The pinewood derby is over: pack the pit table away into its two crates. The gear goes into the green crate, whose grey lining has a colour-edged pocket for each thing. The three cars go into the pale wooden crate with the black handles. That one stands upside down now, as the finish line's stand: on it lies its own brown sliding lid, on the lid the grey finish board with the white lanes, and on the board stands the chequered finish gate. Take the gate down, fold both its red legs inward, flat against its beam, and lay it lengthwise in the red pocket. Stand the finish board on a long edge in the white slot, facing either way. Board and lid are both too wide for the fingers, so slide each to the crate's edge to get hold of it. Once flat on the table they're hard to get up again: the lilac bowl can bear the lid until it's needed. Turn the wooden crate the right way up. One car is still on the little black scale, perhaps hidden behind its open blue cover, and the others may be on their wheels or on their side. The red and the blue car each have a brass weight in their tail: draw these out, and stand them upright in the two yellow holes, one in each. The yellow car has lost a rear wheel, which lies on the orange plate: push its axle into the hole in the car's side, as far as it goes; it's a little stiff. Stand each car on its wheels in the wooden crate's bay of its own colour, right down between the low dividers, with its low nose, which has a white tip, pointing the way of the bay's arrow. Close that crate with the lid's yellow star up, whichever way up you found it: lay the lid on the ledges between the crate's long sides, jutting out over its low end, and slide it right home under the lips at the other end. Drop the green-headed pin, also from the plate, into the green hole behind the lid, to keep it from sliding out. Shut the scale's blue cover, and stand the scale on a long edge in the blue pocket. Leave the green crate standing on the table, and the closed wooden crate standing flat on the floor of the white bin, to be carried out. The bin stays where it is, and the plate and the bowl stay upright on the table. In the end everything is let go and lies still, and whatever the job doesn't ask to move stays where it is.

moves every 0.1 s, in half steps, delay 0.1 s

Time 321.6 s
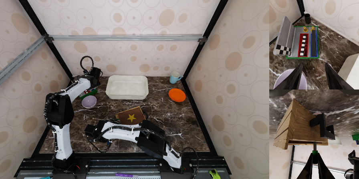C550 R473674326524565572405500532013 L410667399455572553577500564056

R500518500
R504522499
R504528499
R504528499
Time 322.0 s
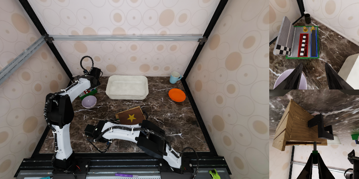C550 R473674326523565573405499532013 L410667399455572553577500564056

R504526499
R502524499
R502522499
R504522499
R504522499
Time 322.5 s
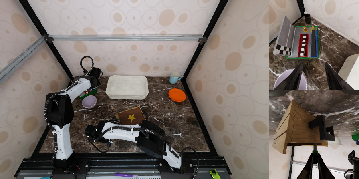C550 R473675326524564573405499531013 L410667399455572553577500564056

R502520499
R500514500
R502512501
R501512498
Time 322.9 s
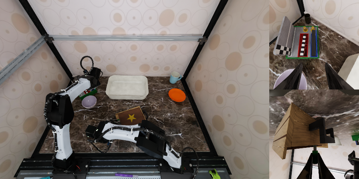C550 R473676326523564573405499531013 L410667399455572553577500564056

R501510498
R500510500
R502504499
R502500499
hold
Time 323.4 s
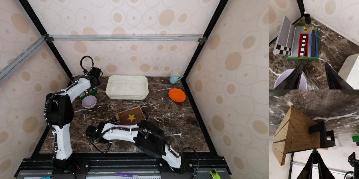C550 R473677326524564573405500531013 L410667399455572553577500564056

hold
R502498499500502500525
R502498499500502500525
R502498499500500500519
hold
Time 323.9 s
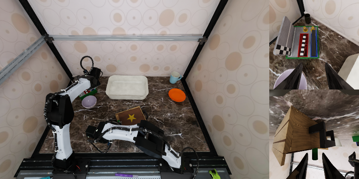C550 R473677326524564573405499532037 L410667399455572553577500564056

hold
hold
R498472491
R495446482
R492420477
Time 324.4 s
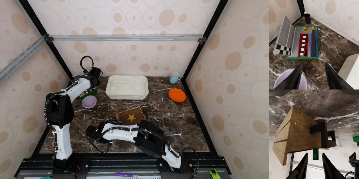C550 R474677325525564572405501532037 L410667399455572553577500564056

R487406473
R497414489498512514500
R507426510497524524500
R514436525498532530500
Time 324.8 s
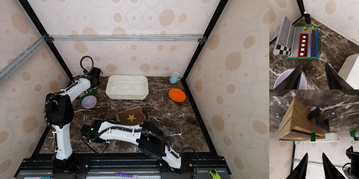C550 R471664324524566571407496535037 L410667399455572553577500564056

R518440532498536535500
R514444531498538537500
R511448526499538539500
R510454522499538541488
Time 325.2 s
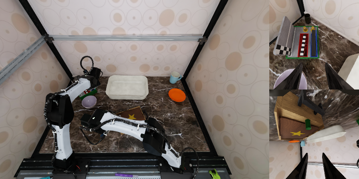C550 R473656330525570566417480553037 L410667399455572553577500564056

R513466518497538539488
R516472515497538539493
R516472515499538541500
R517474513500538544500
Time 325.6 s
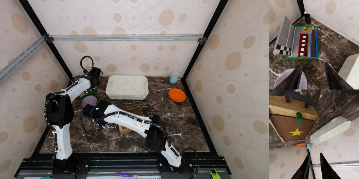C550 R476653334526575560433469568026 L410667399455572553577500564056

R517468513501538548500
R518462511504538551500
R518462509504538553500
R516468509504540553500
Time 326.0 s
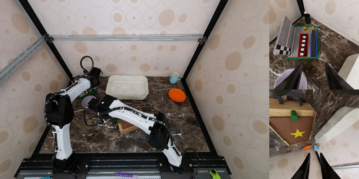C550 R481652336525579555450462578026 L410667399455572553577500564056

R516474511504540553500
R514480510506540554500
R514480510506540554500
R512480510507538554500
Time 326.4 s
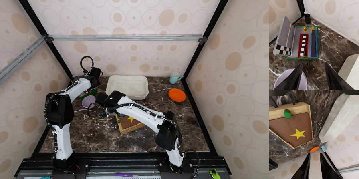C550 R487651337522584550474455586026 L410667399455572553577500564056

R509478511509540557500
R507480510508536552500 L516494473498502499470
R501480511509532550500 L531490449498504499470
R497482510508528546500 L544486427496508499483
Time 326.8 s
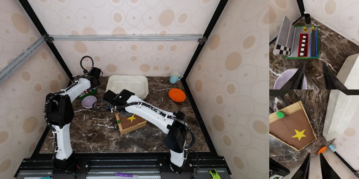C550 R492652338516586548499452588026 L410668398455573552577501564035

R500484508508528546500 L553470415501508498500
R499482510508528544500 L553454417505508497500
R499480510510526545500 L544456417505506497500
R499480512510526545500 L541468416501504498500
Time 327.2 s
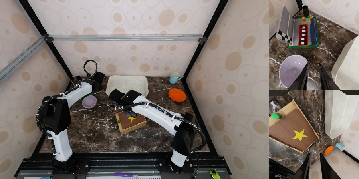C550 R497653338512588546518453586026 L419667387459574553581502559026

R501484511510526545500 L540480412498502499500
R501484511510528545500 L538486409498502499500
R501484511510528545500 L536490404498502501500
R501484511510528545500 L532488403498502501500
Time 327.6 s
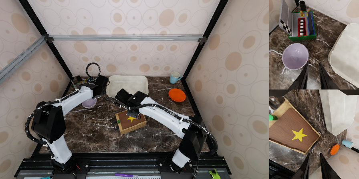C550 R501655337507589545535456583026 L428665376464576555583500555026

R501486511510526545500 L529486406497502503500
R501488511512526545500 L529490406497502503500
R501488511512526545500 L527494406497500503500
R501488513512526545500 L523498405496500505500
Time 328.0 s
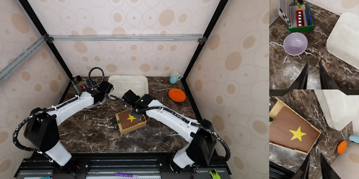C550 R507658336502590544551461576026 L437664364469577555586499551026

R502488513512526545500 L521498404496500505500
R502490513512526545500 L521498404496500505500
R503492511512526545500 L519500405498500506500
R503494511514526546500 L518502407498500506500
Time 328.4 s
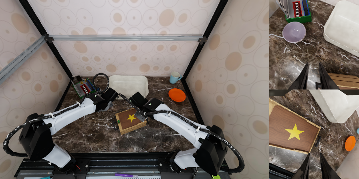C550 R513661335498590544566468568026 L446664351472579555588498547026

R505496510515526544500 L516504407498500508500
R505496512515526544500 L514504408498500508500
R507498512515526544500 L512506408498500508500
R509500513516526544500 L509508409498498508500
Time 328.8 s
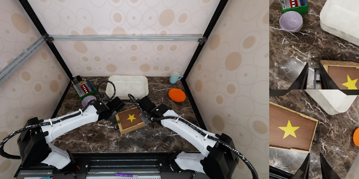C550 R520666333493589545579477557026 L455665339476580556591498542026

R509502511516524544500 L509508411498498508500
R506502514516524544500 L508512413498498508500
R505502518517522542500 L506516414497498510500
R505504520517522542500 L504520414497498510500
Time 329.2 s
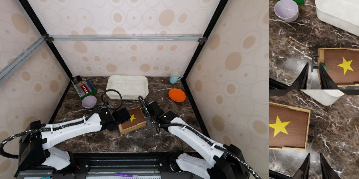C550 R527672330489588547588487545026 L463666326481581556592496539026

R486508535517516536500 L502530420497500512500
R470508548518508530500 L498538429496500513500
R456504558520504524500 L492540440496498515500
R459502555519502520500 L487536452496498513500
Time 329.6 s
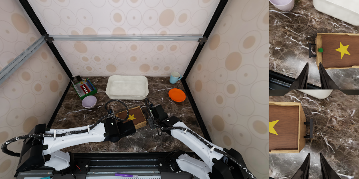C550 R530679330485587547593496537026 L470669315484582556593494535026

R466488546520500518500 L476534474498496514500
R470476539520500518500 L467534493498496514500
R474470534518500516500 L464534502498496514500
R475472530516500515500 L465532505499498512500
